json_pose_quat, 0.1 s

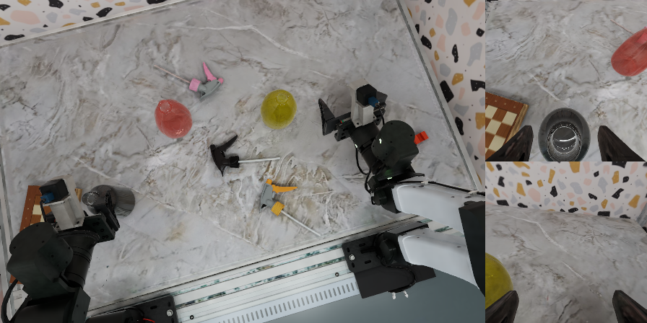R 357 -286 96, 96 8 -27, 10 -99 6, 92. L 272 283 144, 76 -6 -64, -7 -100 1, 61. Camera 155 0 764, 17 -4 -98, -27 -96 0
{"right": {"position": [0.357, -0.286, 0.096], "rotation": [0.005, -0.793, -0.060, -0.606], "gripper": 0.092}, "left": {"position": [0.272, 0.283, 0.144], "rotation": [0.018, 0.906, -0.030, 0.421], "gripper": 0.061}}

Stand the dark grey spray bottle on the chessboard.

{"left": {"position": [0.280, 0.283, 0.143], "rotation": [0.018, 0.899, -0.030, 0.436], "gripper": 0.060}}
